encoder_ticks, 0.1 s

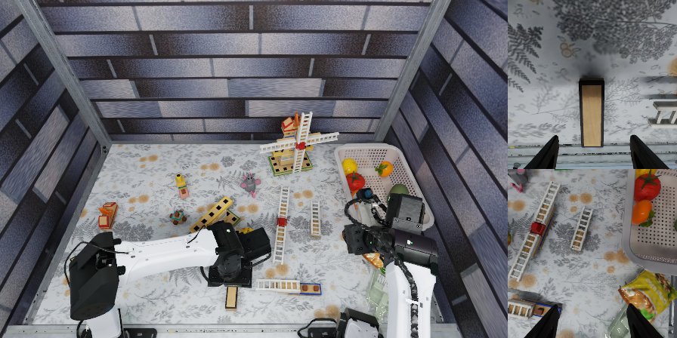R joints -18 50 58 -66 -16 -23, 216 -326 206, 57 10 -82, 16 -99 0, 61. L joints -66 105 80 -66 0 -64, 136 2 73, -1 1 -100, -4 -100 -1, 66. Camera -120 -59 874, 64 0 -77, 0 -100 0
1842,2616,2710,1298,1867,1790,61,1300,3238,2955,1303,2046,1321,66

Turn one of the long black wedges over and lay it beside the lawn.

1842,2616,2710,1298,1867,1790,60,1301,3251,2905,1366,2044,1323,66
